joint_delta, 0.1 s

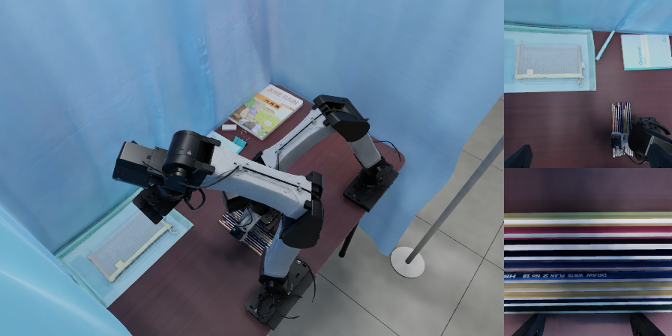R joints 64 120 82 -54 0 -26, 167 109 13, -1 -2 -100, 100 0 -1, 74. L joints 35 80 106 -93 23 28, 250 322 336, 51 -12 -85, 0 -99 14, 94. Camera -185 528 1005, 41 -44 -80, -75 -66 -1

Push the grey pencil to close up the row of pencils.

R501500502509495505501 L500500500500500500501
